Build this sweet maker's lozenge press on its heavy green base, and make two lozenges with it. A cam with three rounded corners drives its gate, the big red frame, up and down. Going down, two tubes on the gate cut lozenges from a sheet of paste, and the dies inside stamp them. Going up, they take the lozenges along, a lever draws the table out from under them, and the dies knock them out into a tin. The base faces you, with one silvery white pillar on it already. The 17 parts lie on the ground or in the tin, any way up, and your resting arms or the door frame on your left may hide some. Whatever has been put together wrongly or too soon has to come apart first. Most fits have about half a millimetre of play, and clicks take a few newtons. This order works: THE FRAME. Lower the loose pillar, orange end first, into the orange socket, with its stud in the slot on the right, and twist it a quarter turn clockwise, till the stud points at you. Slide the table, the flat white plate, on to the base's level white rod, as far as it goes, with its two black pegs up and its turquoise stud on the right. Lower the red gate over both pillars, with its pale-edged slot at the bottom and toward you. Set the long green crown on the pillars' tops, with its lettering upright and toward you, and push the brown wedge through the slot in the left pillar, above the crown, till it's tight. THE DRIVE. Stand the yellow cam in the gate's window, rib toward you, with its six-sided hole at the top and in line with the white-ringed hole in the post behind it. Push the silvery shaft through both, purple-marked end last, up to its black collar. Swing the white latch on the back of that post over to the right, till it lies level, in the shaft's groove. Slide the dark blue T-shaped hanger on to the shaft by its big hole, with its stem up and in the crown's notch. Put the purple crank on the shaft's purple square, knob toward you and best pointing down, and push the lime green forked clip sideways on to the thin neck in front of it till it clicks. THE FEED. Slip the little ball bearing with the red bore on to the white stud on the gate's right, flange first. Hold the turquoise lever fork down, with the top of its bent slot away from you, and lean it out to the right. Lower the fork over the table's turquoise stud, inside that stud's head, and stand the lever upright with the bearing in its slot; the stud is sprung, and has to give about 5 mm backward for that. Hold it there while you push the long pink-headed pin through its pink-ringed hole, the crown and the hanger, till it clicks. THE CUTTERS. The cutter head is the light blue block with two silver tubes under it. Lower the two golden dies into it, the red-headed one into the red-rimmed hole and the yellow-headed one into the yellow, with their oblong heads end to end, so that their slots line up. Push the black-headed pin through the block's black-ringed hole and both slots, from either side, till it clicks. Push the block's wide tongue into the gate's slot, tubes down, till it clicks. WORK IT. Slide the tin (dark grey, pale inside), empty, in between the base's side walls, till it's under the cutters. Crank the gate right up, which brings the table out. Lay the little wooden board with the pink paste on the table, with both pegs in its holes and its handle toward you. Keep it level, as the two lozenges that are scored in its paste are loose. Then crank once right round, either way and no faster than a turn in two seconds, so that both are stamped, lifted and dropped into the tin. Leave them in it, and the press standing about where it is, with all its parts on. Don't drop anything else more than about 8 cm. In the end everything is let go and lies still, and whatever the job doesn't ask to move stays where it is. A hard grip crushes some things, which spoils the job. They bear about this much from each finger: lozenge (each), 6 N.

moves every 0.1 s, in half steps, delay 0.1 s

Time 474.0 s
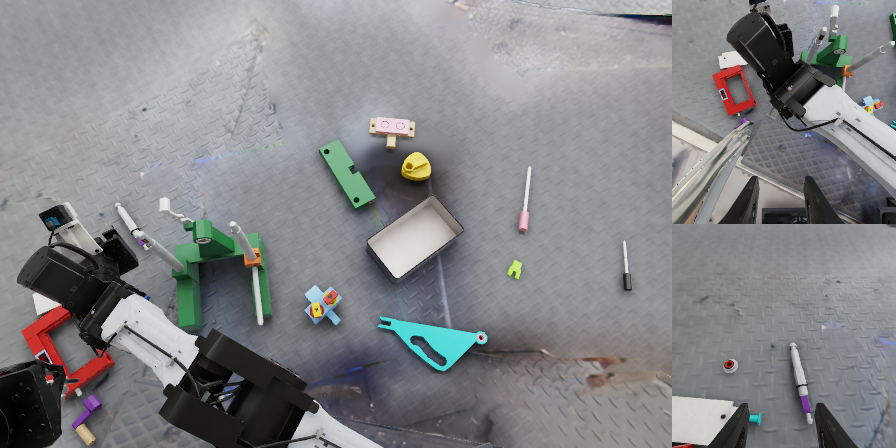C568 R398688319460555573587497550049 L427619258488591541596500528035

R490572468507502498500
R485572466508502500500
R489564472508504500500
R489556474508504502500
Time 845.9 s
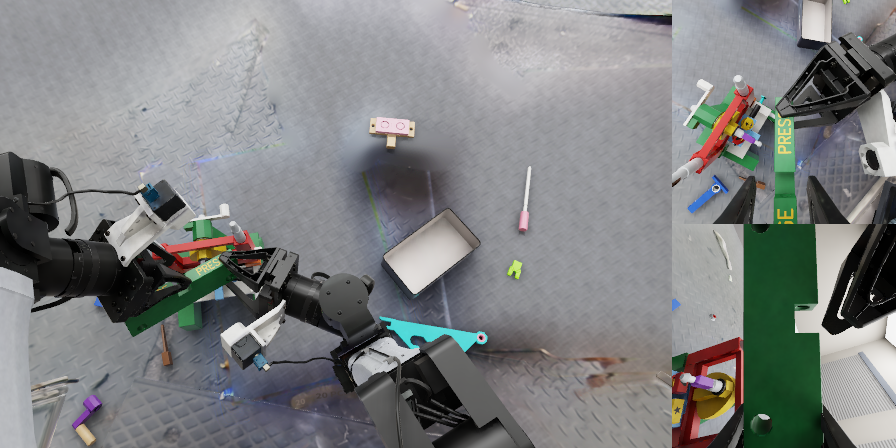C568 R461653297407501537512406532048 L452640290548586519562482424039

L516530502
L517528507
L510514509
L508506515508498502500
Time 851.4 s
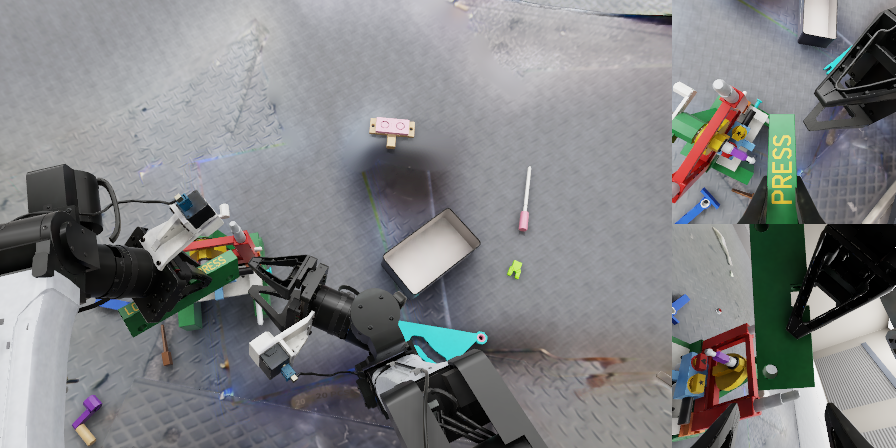C568 R471655294409502541516409539063 L457650292547586518563482424018

R513528518449512519500 L499498504513504504490
R515532521446514520500 L496500505529510508490
R516532523446516520500 L496502507540514512490
R518534526445516520500 L495504511548518516490
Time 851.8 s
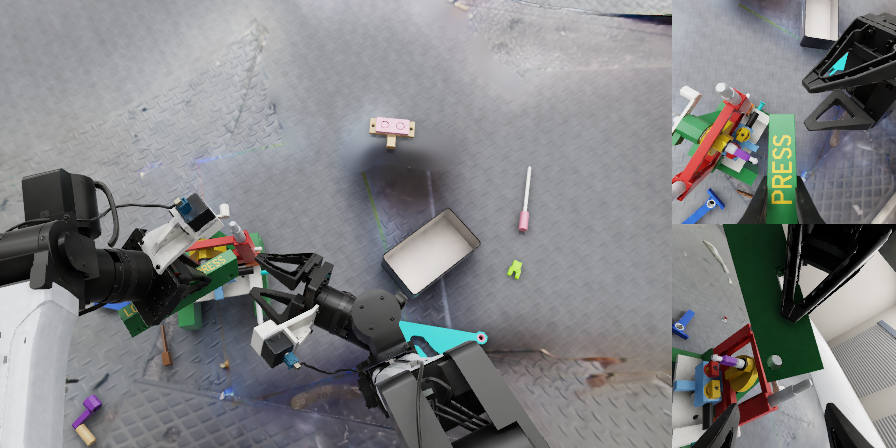C568 R472657295410503544524420556063 L457648291546586523562488422018

R518532524445516520500 L491506523551518517490
R518534524445516520500 L491508531553520517490
R516540523443516519500 L490506535555520518490
R518546526441516518500 L490504537555520518490
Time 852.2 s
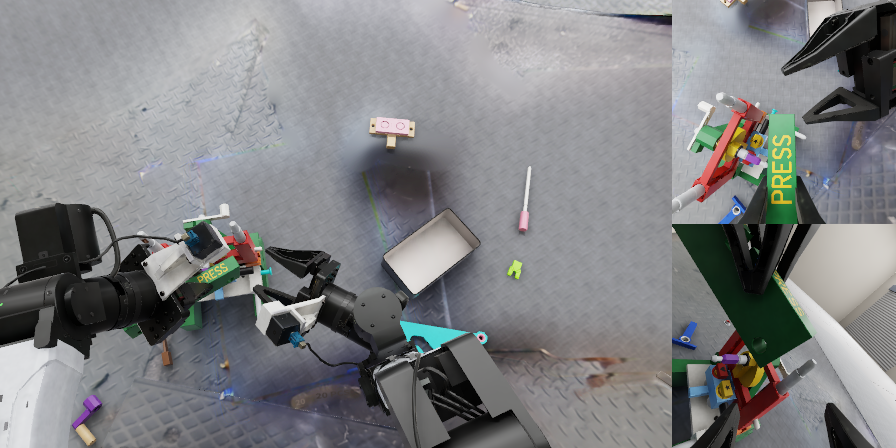C568 R474660298413505549535438570063 L458648290543582537555508417018

R518548526441516518500 L491500537557520518490
R518546526441516518500 L491496539557520518490
R517546528443516519500 L488494540559518519490
R518544530443516519500 L488492542559518519490
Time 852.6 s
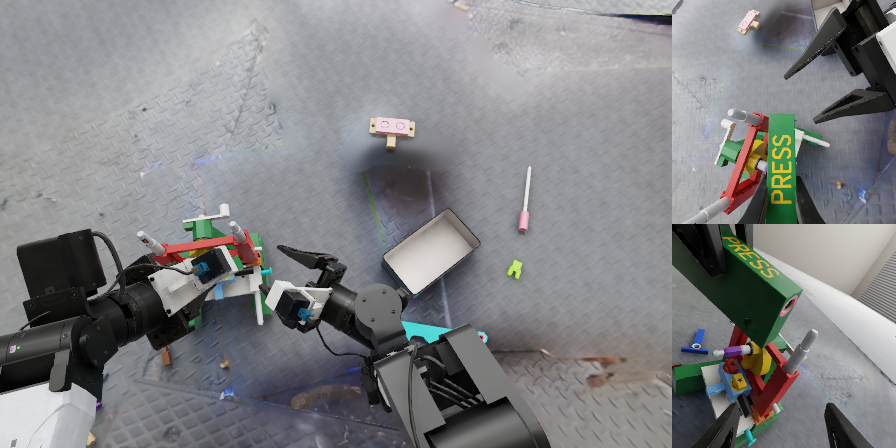C568 R476665300415511552545461580063 L459649291543575551546530417018

R518546532443516519500 L486490542561518519490
R518548532445516520500 L485484544561518519490
R520552533445516520500 L485480546563516520490
R522556533443516519500 L485476546565516521490
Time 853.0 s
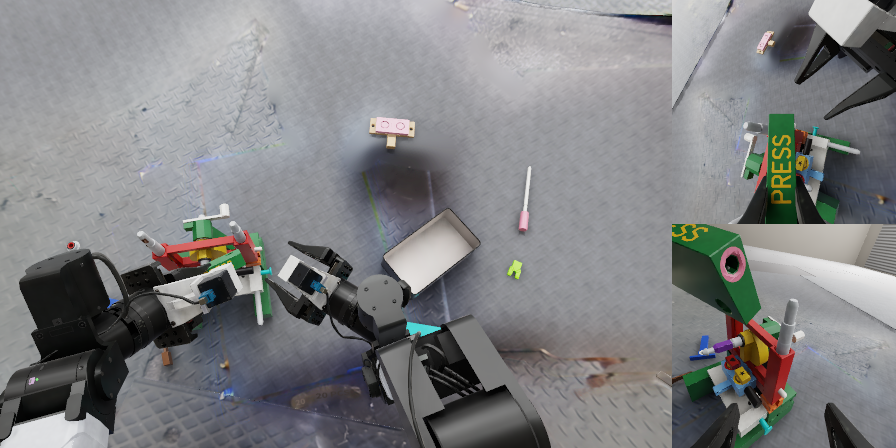C568 R479670303418516555553486583063 L459649294543564563537552423018

R527560537445516520500 L487474544565516521490
R528566539445514520500 L487472544565518521490
R520554526459508513500 L487468544567518521490
R507534510473502509500 L486466542567516521490
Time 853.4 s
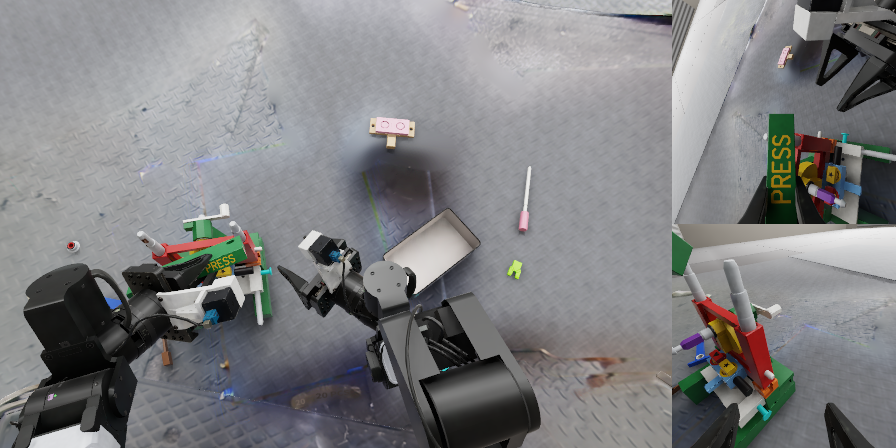C568 R484678309422524558562511578063 L459648297546550573527571435018

R496516499486498504500 L487470538563514520490
R494510498491496504500 L488474536557514520490
R496508501493496502500 L486480534551510519490
R496508501496496501500 L485484529545508517490
